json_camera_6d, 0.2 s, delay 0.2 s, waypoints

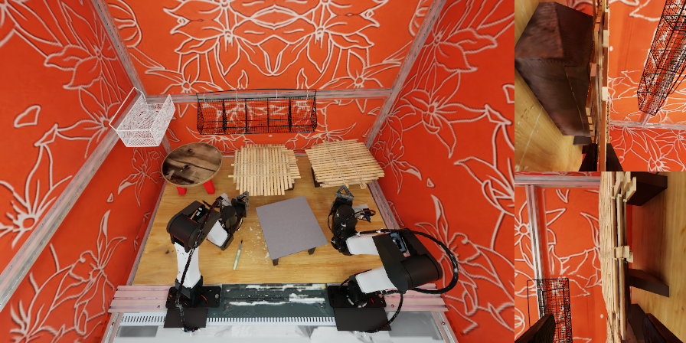R 363 94 897, 31 -67 67, 1 71 71, 72. L -50 106 961, 35 -67 65, -1 -70 -71, 7. Camera 909, -3 -66 -75
{"right": {"position": [0.363, 0.094, 0.897], "rotation": [0.950, 0.214, -0.226, 0.009, 0.707, 0.707], "gripper": 0.072}, "left": {"position": [-0.050, 0.106, 0.961], "rotation": [-0.938, -0.239, 0.252, -0.014, -0.700, -0.714], "gripper": 0.007}}

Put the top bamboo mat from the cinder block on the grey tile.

{"right": {"position": [0.363, 0.094, 0.897], "rotation": [0.950, 0.214, -0.227, 0.009, 0.709, 0.705], "gripper": 0.072}, "left": {"position": [-0.047, 0.089, 0.946], "rotation": [-0.938, -0.238, 0.253, -0.020, -0.689, -0.724], "gripper": 0.000}}
